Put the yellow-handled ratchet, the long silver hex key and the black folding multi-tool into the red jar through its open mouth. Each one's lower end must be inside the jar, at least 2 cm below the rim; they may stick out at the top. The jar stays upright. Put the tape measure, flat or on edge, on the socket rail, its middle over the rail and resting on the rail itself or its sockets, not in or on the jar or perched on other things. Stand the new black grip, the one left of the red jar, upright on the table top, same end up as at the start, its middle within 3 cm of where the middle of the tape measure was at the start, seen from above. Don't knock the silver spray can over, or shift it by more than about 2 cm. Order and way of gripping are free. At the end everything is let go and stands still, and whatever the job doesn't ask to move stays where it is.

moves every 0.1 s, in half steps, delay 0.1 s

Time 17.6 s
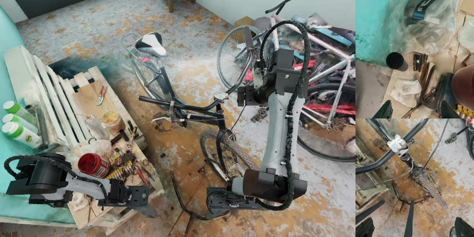C558 R563641356500588547600500499093 L355735297449580532553500585058

L431498491513476534500
L436490494507482533500
L444488495504486529500
L454490497502490525500
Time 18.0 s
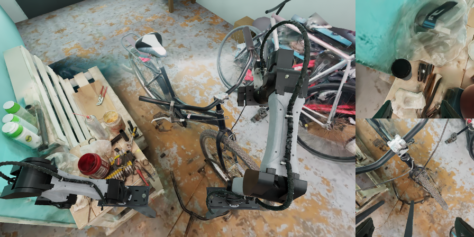C558 R563641356500588547600500499093 L350739296440574531545498589058

L460494496501490522500
L462496496501490520500
L464498496499492520500
L464494496499492518500
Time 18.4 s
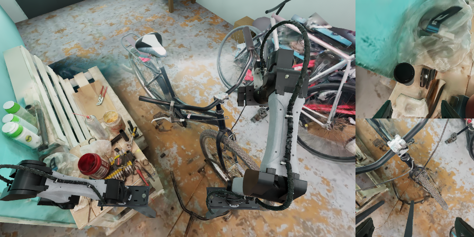C558 R563641356500588547600500499093 L349742296436571531542498591058

L466488497497494518500
L466482497498494516500
L468482497498494516500
L472486498498494512500
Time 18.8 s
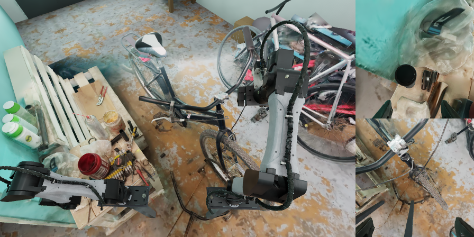C558 R563641356500588547600500499093 L347742296434569531542499591058

L474486498496494512500
L476488498496494510500
L476488498496496510500
L476488498498496510500
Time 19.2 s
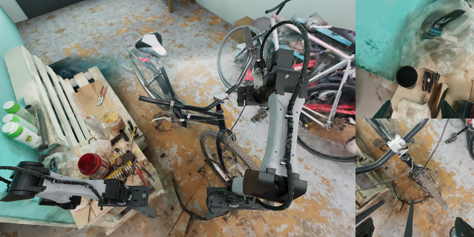C558 R563641356500588547600500499093 L347742296433568530541500591058

L476488498498496510500
L478488499498496510500
L478488499498496510500
L478488499498496510500
L478488499498496510500
L478488499498496510500
L480490499496496510500
L486494498497496506500
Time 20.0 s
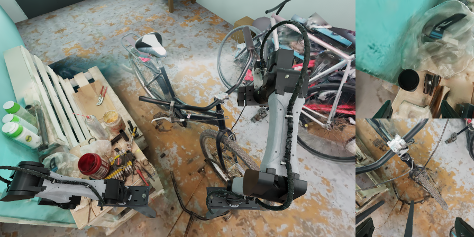C558 R563641356500588547600500499093 L345741296432567530540501591058

L494498499
L496500497
hold
hold
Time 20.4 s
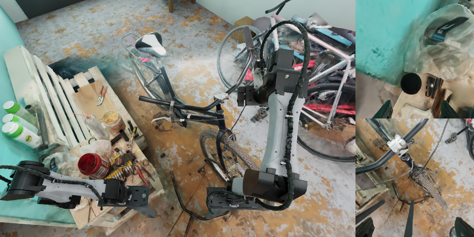C558 R563641356500588547600500499093 L344741296430566528539502592058

hold
L488512500
L480524501
L471536502
L469542501500502498500
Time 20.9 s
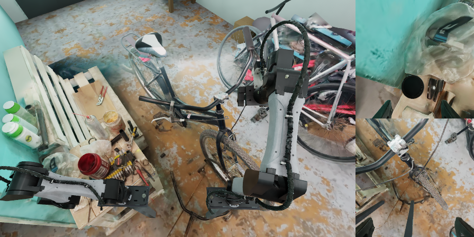C558 R563641356500588547600500499093 L342743296430566528539502592058

L473540502
L481538505501502496500
L493528505
L497524508
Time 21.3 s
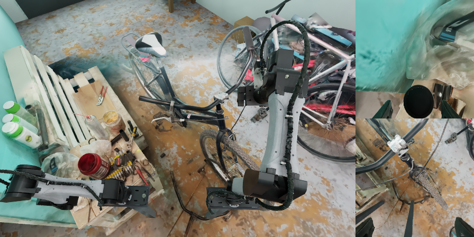C558 R563641356500588547600500499093 L337750296431566528539502592058

L499524508
L499528508501504496500
L499522506
L497516504
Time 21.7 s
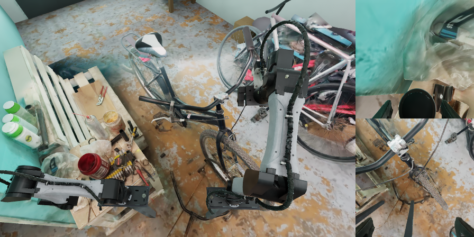C558 R563641356500588547600500499093 L337754296432567529540501592058

L497514506
L497518506
L497518508501504496500
L499514506
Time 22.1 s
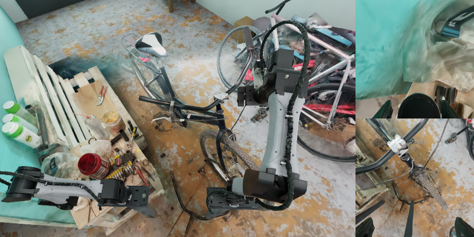C558 R563641356500588547600500499093 L335756297432567529540501592058

L503508507500502498460
L509510505501502496460
L512510504501502494461
L512510504501502494466
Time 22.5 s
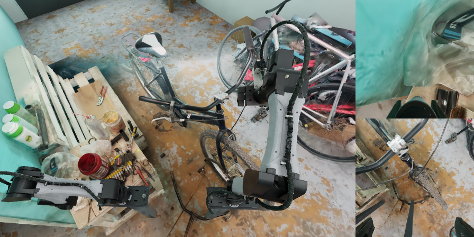C558 R563641356500588547600500499093 L334756297431567529541502591035

L512510504501502494466
L512510504501502494466
L512510504
L512510502
L512510504
L512510504
L512510504
L512510502
L512510502
L512510502
L512510502
L512510502
L512510502
L510510502
L510508502
L510508502
L510510502
L510508502
L510508502
L510510502
L510508502
L510508502
L510508502
L510508502
L510508502
L510508502
L510508502
L510490502500500498490
L510472502500500502490
L506440501499500506490
L500410500500500512490
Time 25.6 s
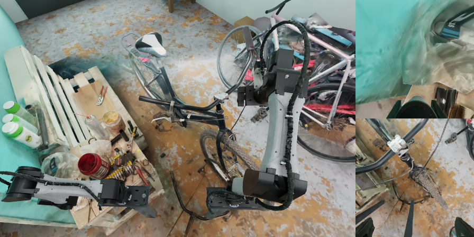C558 R563641356500588547600500499093 L336756297433568530541501591035

L490382498495508507490
L476362496491514505490
L484364496486522496490
L513388496482528483490
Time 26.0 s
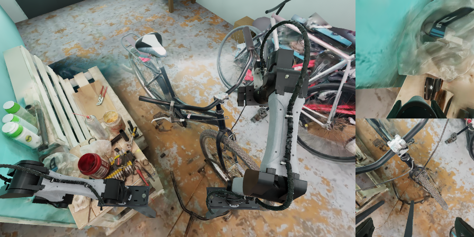C558 R563641356500588547600500499093 L340743298438572532545500589035

L547430497480532473490
L569454501477536468490
L584468507476540474490
L585470511477544480490
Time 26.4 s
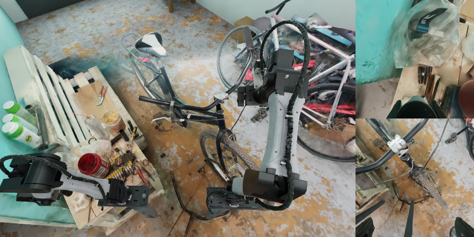C558 R563641356500588547600500499093 L349732299457584534560499580035

L552472506483532493490
L553476510482534497490
L561478514480538497490
L543476511482532501490
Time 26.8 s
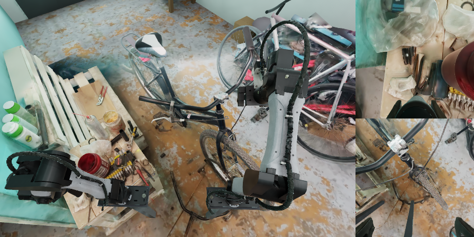C558 R563641356500588547600500499093 L359731301471589535572496570035

L543472509481534503490
L549476508479536503490
L538478504481528505490
L541478510481534505490
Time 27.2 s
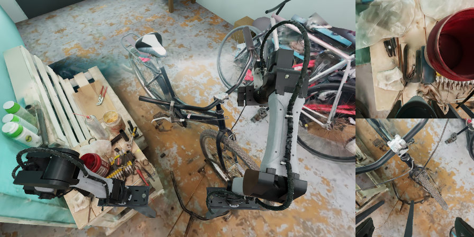C558 R563641356500588547600500499093 L372729304484593533584495554035

L547480513481538505490
L557480523481546505490
L564482528483550505490
L560484532487550508490
